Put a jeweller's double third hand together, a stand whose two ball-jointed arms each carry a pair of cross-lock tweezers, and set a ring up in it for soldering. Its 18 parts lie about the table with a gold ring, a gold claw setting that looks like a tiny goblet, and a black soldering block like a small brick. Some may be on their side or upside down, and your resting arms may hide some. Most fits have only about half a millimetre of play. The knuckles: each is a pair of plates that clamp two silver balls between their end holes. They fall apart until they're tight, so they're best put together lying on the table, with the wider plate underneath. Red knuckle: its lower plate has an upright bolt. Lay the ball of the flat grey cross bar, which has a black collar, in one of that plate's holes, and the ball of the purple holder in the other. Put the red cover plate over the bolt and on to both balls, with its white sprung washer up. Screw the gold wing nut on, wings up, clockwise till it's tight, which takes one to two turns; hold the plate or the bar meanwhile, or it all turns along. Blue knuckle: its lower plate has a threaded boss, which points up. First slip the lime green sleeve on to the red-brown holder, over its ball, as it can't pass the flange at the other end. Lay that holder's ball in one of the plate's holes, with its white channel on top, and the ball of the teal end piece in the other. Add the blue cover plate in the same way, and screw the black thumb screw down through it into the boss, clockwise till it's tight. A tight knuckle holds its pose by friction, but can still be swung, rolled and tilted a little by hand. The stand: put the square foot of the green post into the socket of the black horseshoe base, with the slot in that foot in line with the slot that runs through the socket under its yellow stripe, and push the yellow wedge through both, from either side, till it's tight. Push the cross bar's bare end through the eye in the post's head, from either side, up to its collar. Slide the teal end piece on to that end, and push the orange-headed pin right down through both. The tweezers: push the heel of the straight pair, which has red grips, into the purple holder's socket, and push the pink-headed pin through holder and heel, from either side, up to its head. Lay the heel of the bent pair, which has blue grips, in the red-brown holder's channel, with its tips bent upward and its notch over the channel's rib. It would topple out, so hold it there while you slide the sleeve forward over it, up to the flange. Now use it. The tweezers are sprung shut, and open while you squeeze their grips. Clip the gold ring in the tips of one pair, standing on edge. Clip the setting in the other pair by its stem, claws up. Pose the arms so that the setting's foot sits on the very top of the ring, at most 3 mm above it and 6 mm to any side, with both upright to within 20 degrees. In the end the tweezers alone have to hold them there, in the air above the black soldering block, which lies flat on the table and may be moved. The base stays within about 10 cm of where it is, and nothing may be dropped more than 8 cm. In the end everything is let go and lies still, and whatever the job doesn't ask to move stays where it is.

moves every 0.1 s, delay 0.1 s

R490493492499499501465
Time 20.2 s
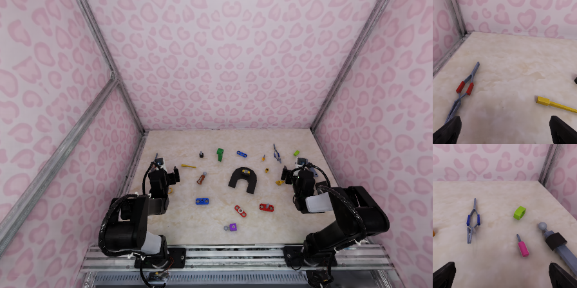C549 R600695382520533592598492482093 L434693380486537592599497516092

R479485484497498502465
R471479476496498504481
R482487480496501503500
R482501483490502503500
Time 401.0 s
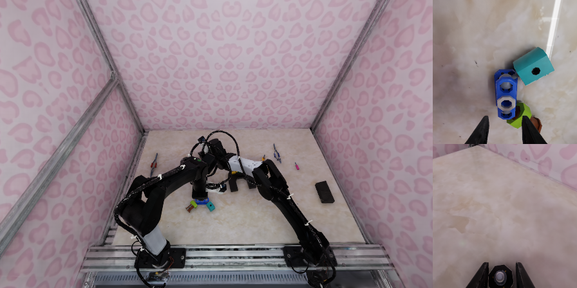C549 R475707418438549561570500571019 L481702346500600499503499400035

R500499501500500500490
R500499501500500501491
R500499501500500501491
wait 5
R500487498497500502491 L500495497501494495510
R500475494495500503491 L501490495503488489510
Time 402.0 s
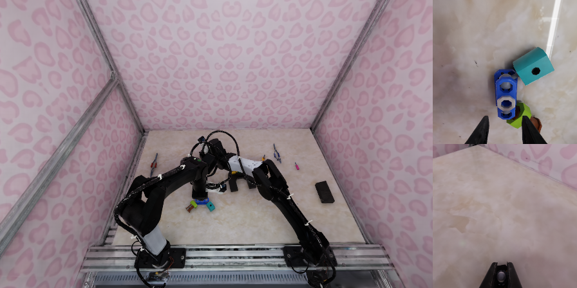C549 R475707418438550561570500571011 L481702346500600499503499400037

R499476485487499505491 L502484493504483485505
R498477476481498508491 L505477495506480482500
R497478468476498510491 L508477496507479480500
R497478464474499511491 L508479495506479480500
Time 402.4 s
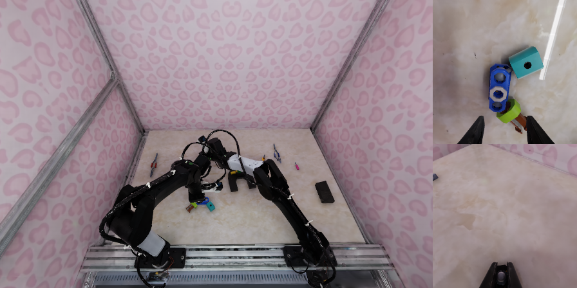C549 R475707415437554555570511570011 L479698342511599503517501401044

R498479462473499511491 L508480495505479480500
R499480460472500510491 L509479496505479480500
R499481458472500510491 L509478497505478480500
R500480456471500509491 L509478497505478480500
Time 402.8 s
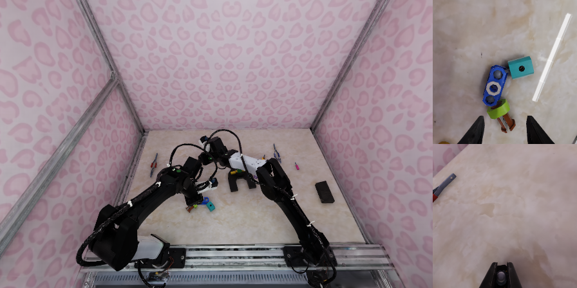C549 R474706407432560542569534563011 L479693339527596512536501407044

R501479456471501509491 L508477498506478479500
R501477456471501508491 L508477499506478479500
R502476456471501507491 L508477499506479479500
R503476456471502506491 L509476499506479479500
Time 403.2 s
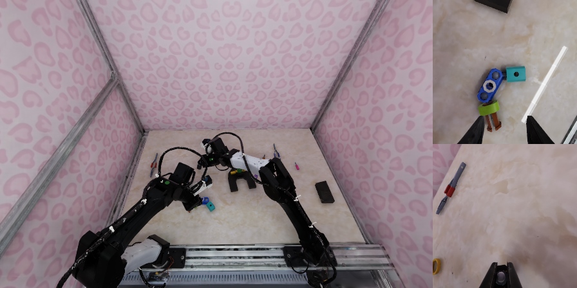C549 R474705397428564527568555549011 L479688336539589523554498416044

R505477455471502506491 L508476500506479479500
R506477454470502505491 L508475500506478479500
R506476455470502504491 L507474500506478478500
R506475455470502504491 L507473500506479479500
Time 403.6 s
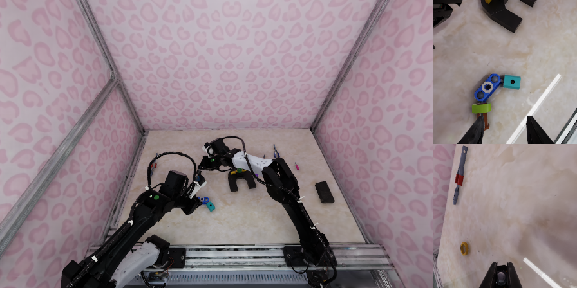C549 R475703387426566512566569529011 L479683333548580537569491428044

R508474454470503503491 L505473501506478479500
R509474454470503502491 L505473502506478479500
R510473454470503501491 L503474502506477479500
R510472455470503501491 L502472503506476479500
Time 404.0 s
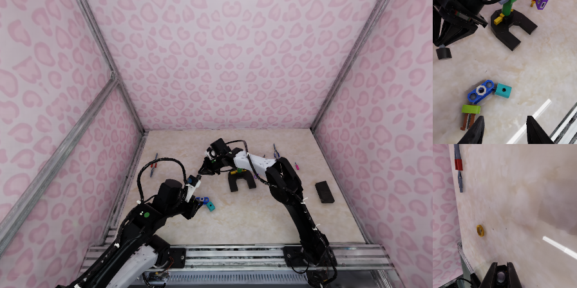C549 R477700377425566498566575505011 L480677330554568549578480441044

R511473454469503500491 L500472503506475479500
R512472454469503500491 L499471504507474479500
R513472455469503499491 L497476508506478483500
R514471455469503499491 L496481512505483488500
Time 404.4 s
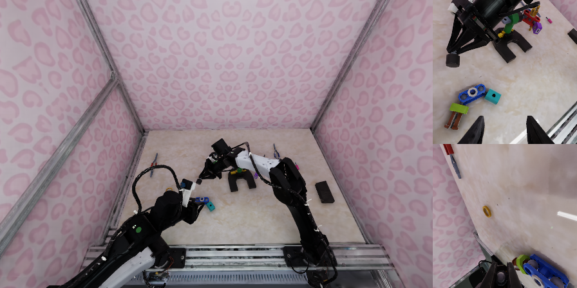C549 R479696367424563484565573481011 L482673326556557560582469452044

R514470455469503498491 L495484514504487492500
R514469455469503498491 L497486511504491493500
R514468456469502497491 L500486509504494494500
R515468456469502497491 L501486507504496494500
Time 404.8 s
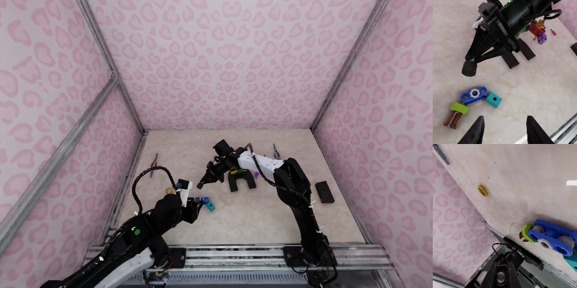C549 R481692358424559472565564459011 L481671328552555565585466461044

R513474465476501498491 L502488506504497495500
R513475466477501497491 L502491504503498497500
R512475469479501497491 L501494502
R513475469479501497491 L500497500
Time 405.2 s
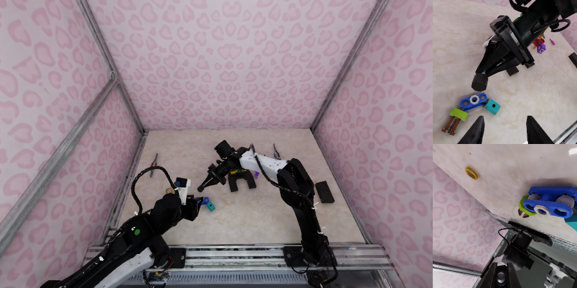C549 R483688351424554463564552444011 L481669330551551569586463464044

R511477473484500498491 L501498499
R511478475485500499491 L501499498
R510479476487499499491
R510480476487499499491
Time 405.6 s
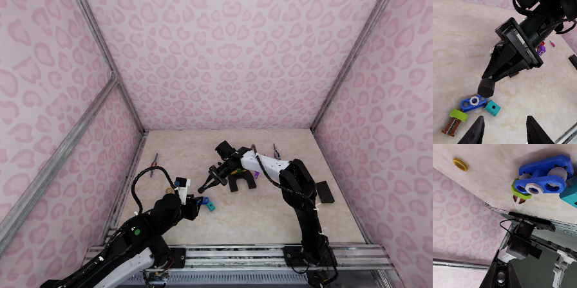C549 R485685347425550458564542436011 L481669330551550570586463464044

R510479477487499499491
R510479477487499499491
R511479477487499499491
R510481478489499499491
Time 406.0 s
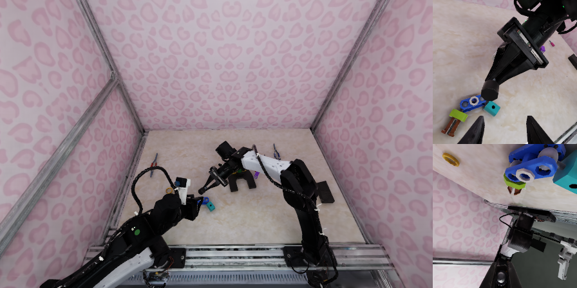C549 R485683345425548455564535432011 L481668330551550569585463463044

R509482480491499500491
R508484483493498500491
R507485485495498501491
R507485486496498501491
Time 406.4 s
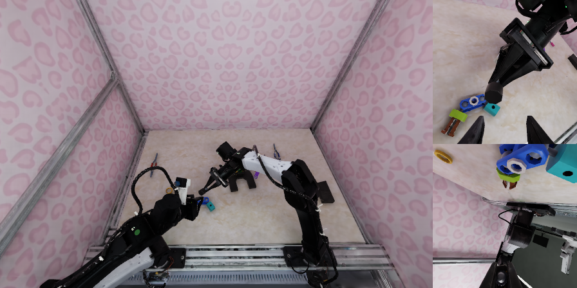C549 R486683343425547453564531430011 L481668330552550569585463463044

R506485486496498501491
R506487488496498501491
R504491491497499501491
R503498495
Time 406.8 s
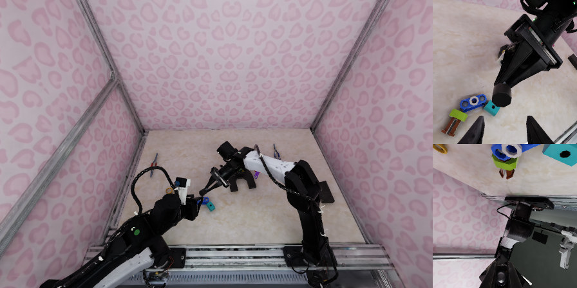C549 R487679340425544451564530430011 L481668330551550569585463463044

R501502498
hold
hold
hold
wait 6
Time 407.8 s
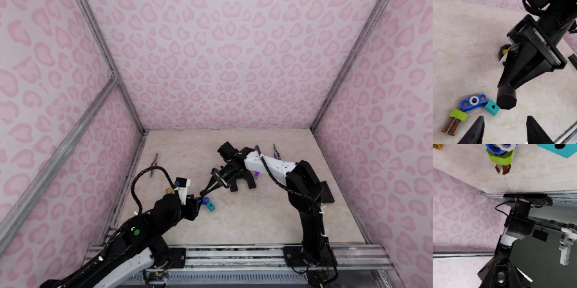C549 R488678339425544450564529429011 L481668330551551569585463463044

L504504507
L508507513499501501500
L511510515
L512512515
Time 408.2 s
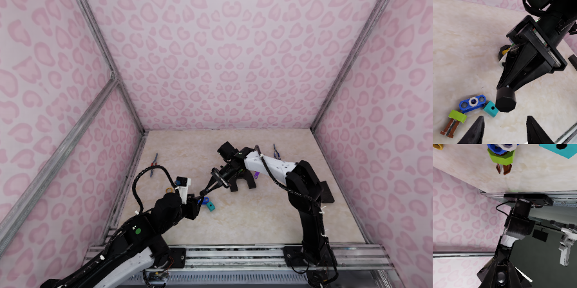C549 R488678339425543450564529429011 L481669331551551569586463464044

L512510512
L510510511
L508511510
L507511509
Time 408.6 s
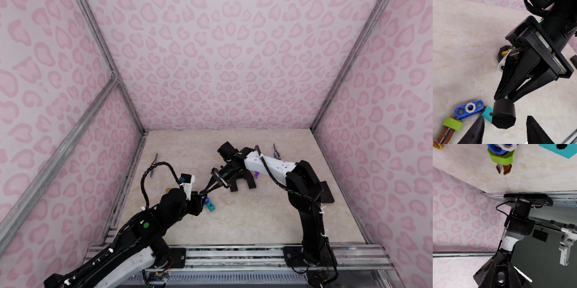C549 R488678339425543450564529429011 L484670334551552569585463464044

L507511509
L505511507
L504511506
L503511505
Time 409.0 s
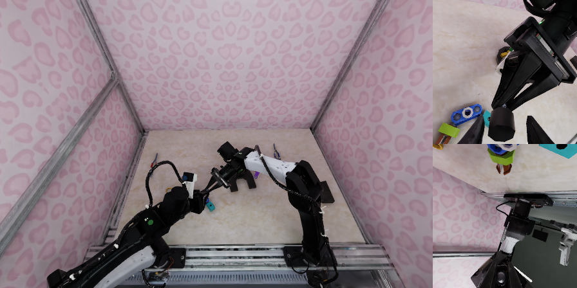C549 R488678339425543450564529429011 L486671336552551569585463464044

L502510504
L501510503
L501510503
L501510502
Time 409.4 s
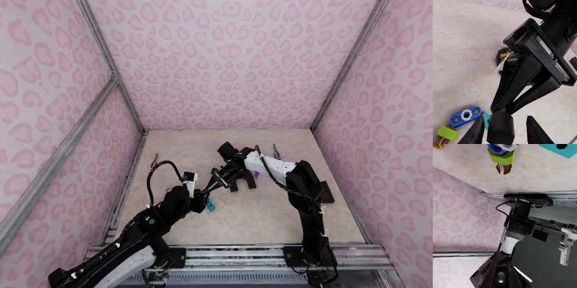C549 R488678339425543450564529429011 L487671337552551569585462463044

L500511502
L500509501
L500504501
hold
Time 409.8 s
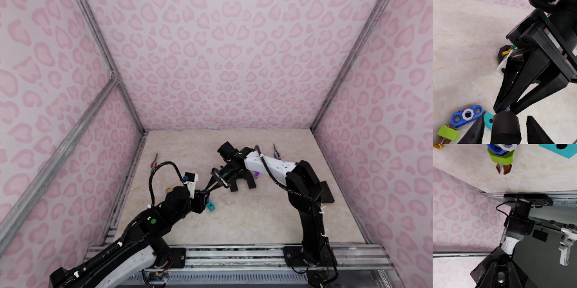C549 R488678339425543450564529429011 L487674337552552568585463463044

hold
hold
L500501500499500500460
L500501500499500500460
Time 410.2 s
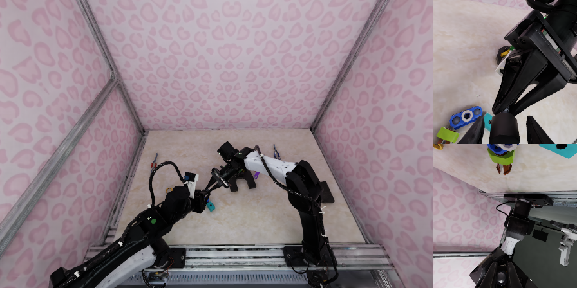C549 R488678339425543450564529429011 L487674338552551568585464462035

L500500499499500500475
L500500499499500500475
L500500499499500500475
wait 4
R500501500500500500514
R500500500500500500510
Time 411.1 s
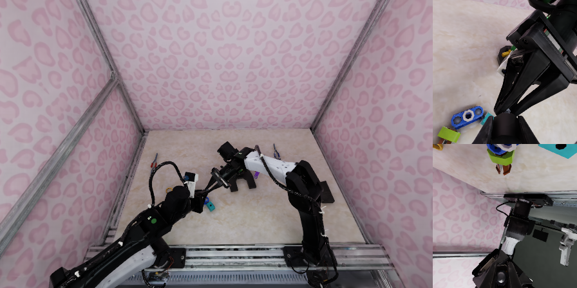C549 R488678339425544450564529429011 L487674338552552568585464463026

R508496506500500500508
R514494511 L500497501
R518491513 L500495501
R515492512 L500495502
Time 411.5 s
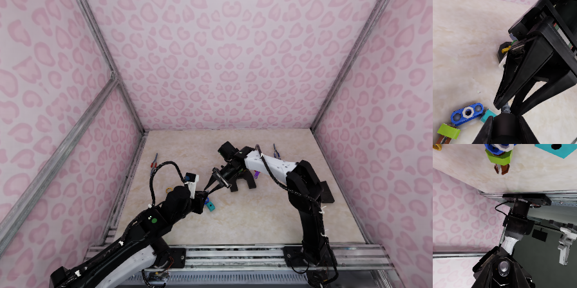C549 R489678340426544450565529429021 L487675337552554567585464463026

R514493509 L500495502
R512494505 L500495502
R511494505 L500495502
R510494504 L500496502
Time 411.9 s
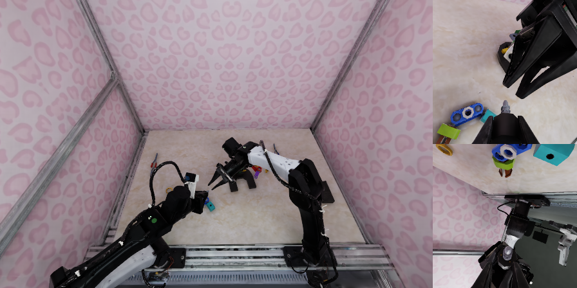C549 R493676343425545451564530429021 L487675337552554567585464463026

R510493506 L500497501
R510493505 L501497501
R509493505 L501498501
R508494503 L501498501
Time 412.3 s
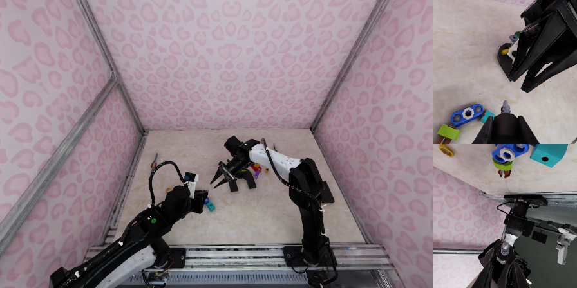C549 R495675345426545451565530430021 L487674337552553567585464463026

R505495502
R504495501
R502495501
R502495501
